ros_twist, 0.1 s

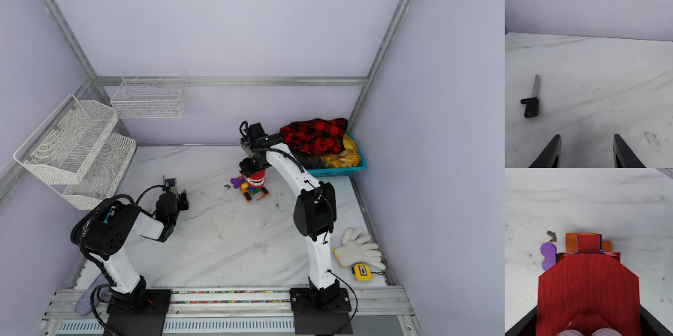R 448 -82 174, 33 20 -92, 52 -85 1, 80. L 405 244 60, 91 8 -41, 9 -100 2, 47. Camera -105 -70 883, 62 -1 -79, -1 -100 1

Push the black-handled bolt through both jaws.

right_twist: {linear: {x: 0.000, y: 0.000, z: 0.000}, angular: {x: 0.00, y: 0.00, z: 0.00}}
right_gripper: {position: 0.038}
left_twist: {linear: {x: 0.019, y: 0.118, z: -0.043}, angular: {x: 0.04, y: 0.22, z: 0.32}}
left_gripper: {position: 0.048}
